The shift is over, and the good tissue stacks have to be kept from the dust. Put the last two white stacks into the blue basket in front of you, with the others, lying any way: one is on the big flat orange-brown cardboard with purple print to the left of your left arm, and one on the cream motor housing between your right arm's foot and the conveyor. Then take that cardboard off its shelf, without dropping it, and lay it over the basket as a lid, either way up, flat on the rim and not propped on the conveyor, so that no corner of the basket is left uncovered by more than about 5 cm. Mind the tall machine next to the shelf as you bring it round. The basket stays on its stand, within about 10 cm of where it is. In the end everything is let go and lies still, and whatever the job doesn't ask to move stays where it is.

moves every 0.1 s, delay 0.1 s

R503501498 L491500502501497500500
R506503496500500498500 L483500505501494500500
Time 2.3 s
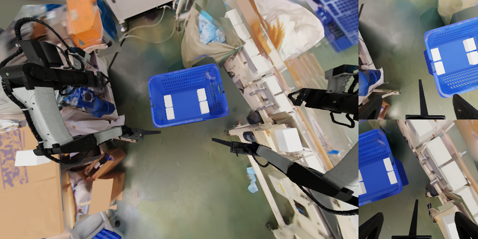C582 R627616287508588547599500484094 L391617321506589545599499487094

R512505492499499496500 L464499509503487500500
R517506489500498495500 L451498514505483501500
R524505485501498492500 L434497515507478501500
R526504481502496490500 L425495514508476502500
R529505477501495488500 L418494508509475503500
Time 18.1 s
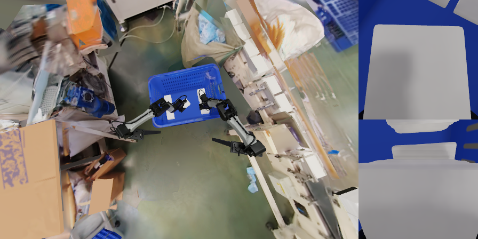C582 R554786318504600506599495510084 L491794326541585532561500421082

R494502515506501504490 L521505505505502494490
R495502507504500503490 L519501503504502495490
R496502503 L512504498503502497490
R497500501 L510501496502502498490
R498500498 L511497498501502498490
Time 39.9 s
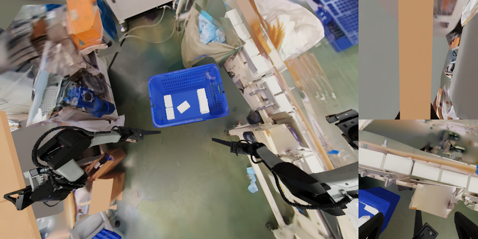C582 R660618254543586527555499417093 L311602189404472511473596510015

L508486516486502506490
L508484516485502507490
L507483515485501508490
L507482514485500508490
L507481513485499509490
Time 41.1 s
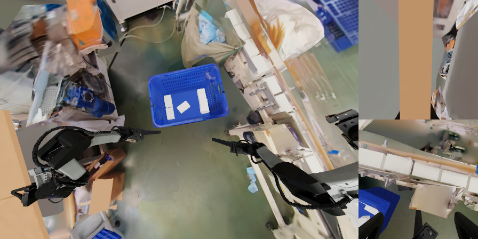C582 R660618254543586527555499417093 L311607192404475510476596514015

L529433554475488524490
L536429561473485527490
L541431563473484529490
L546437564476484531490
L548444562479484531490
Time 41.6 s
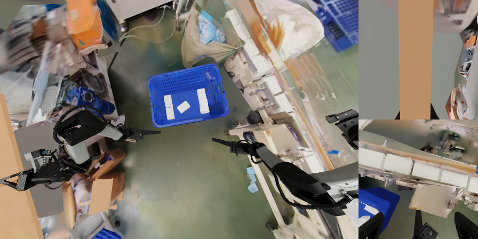C582 R660618254543586527555499417093 L319592210410458505458590497015

L550452559482486532490
L552457557484488532490
L554462557485492531490
L556466559486495532490
L557470564486502530490
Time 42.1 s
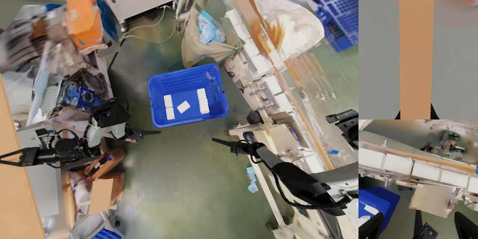C582 R660618254543586527555499417093 L334580232427432504433571479015

L558473568486507529490
L556478570485514526490
L554483571485519524490
L549489568484523520490
L545495565484525516490
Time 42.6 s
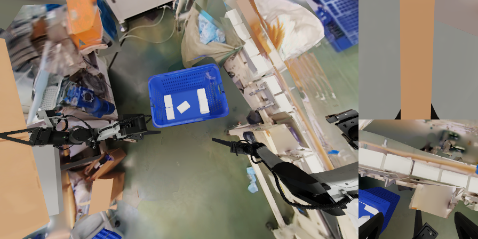C582 R660618254543586527555499417093 L350572253451414514413548489015

L540500560484526513490
L536505558485527510490
L531509555485528507490
L526513555485529504490
L523516555483529501490
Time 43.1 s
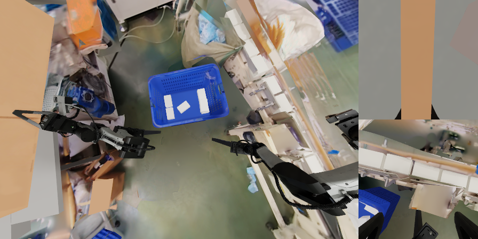C582 R660618254543586527555499417093 L365570271474409531408533520015

L522519557482530500490
L524521558481530499490
L524524561479531498490
L525527564477531497490
L526531569475531497490
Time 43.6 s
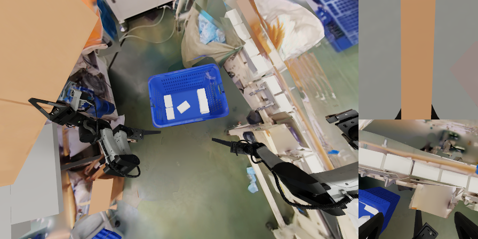C582 R660618254543586527555499417093 L377570281489408538421531553015

L529535572472531496490
L533538575471531497490
L541542574469532498490
L548543572469532500490
L558545567469533502490
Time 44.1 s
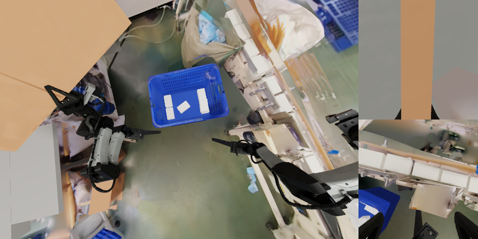C582 R660618254543586527555499417093 L385574294491413549450546573015

L567545561471533505490
L576546552473533507490
L583544542476534508490
L588540528480533509490
L590535516484533509490
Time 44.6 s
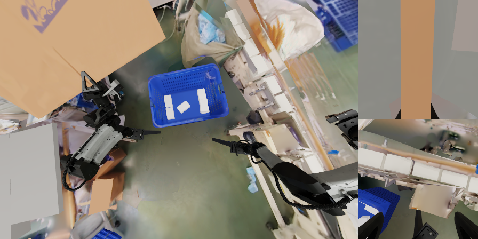C582 R660618254543586527555499417093 L404593317498440580483579559015

L591531503488532508490
L590527494491531506490
L588526484492530504490
L586525478493529503490
L582523470494527500490
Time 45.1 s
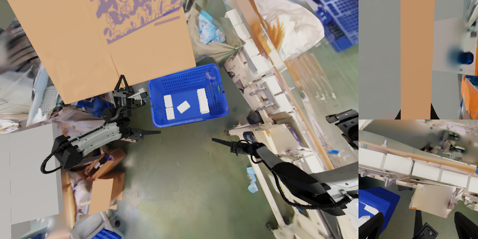C582 R660618254543586527555499417093 L429612320514465593492593536015

L579522466494526498490
L576521460494525496490
L574521457493524494490
L572522453493523493490
L573524451492522493490
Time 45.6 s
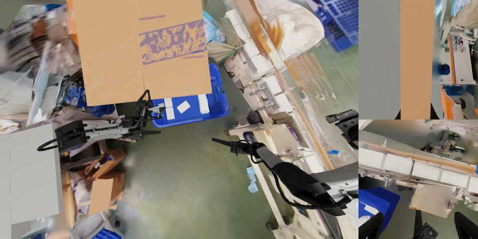C582 R660618254543586527555499417093 L451632307527487595491598516015

L572528447492522494490
L571534444492522494490
L566540442493521496490
L562546441493521498490
L554545444495520499490
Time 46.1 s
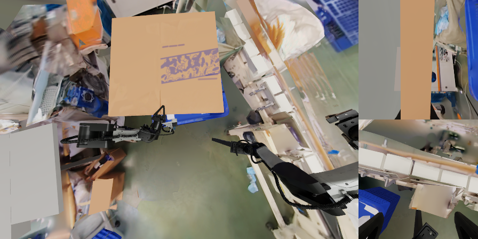C582 R660618254543586527555499417093 L469647288534497594497600504015

L547543448496519500490
L540540455497518501490
L534537460498517503490
L529532468499516504490
L526530473500515506490
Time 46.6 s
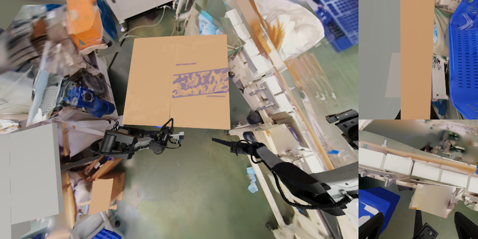C582 R660618254543586527555499417093 L480659271541500591504600498015

L522525481501515508490
L520522486502514510490
L519519489503515512490
L519519489504515513490
L520520489504516514490
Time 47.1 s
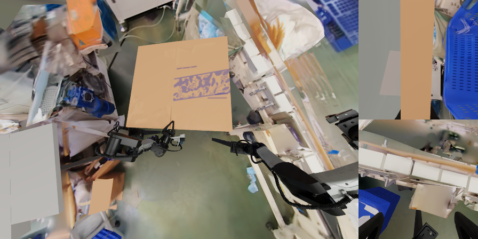C582 R660618254543586527555499417093 L480661268540500592511599495015

L521520489504516514490
L520519489504516514490
L520517489504515514490
L520515489504515513490
L518514490504514513490
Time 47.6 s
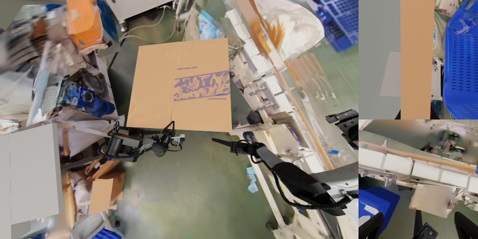C582 R660618254543586527555499417093 L481663268541500591509599496015

L516513491504512513490
L512511493503510512490
L508509494503507510490
L504507497502504507490
L500502500501501503490
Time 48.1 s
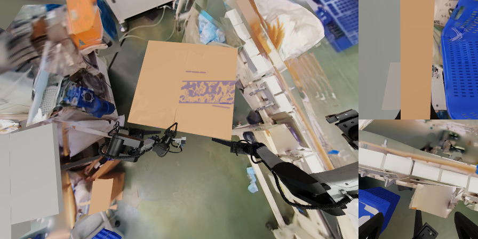C582 R660618254543586527555499417093 L486666265552502585500600498015

L496499503
L493497505500495499490
L492496506500494498490
L492496506500494498490
L493495505500495497490
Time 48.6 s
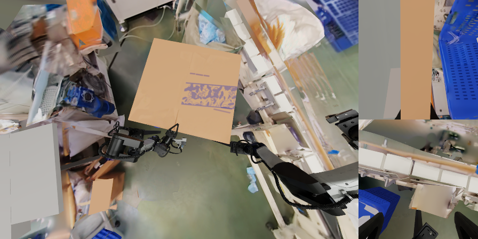C582 R660618254543586527555499417093 L487668264555504583495600499015

L494496504500496498490
L497496502499498497490
L500496501
L502497499
L503497498
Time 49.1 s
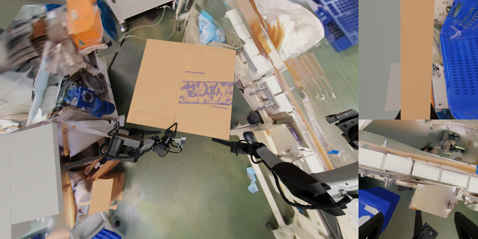C582 R660618254543586527555499417093 L485667265551503586497600499015

L503498498
L503498498
L503498498
L502503499
L501509501499501500490
L499518502499499500490
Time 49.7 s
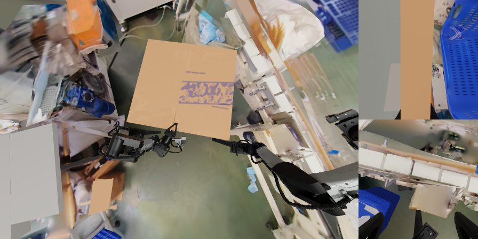C582 R660618254543586527555499417093 L485667265552503586497600498015

L497527504498498500490
L496538505498497502490
L495544506498496502490
L496545506498496502490
L497544505498495501490
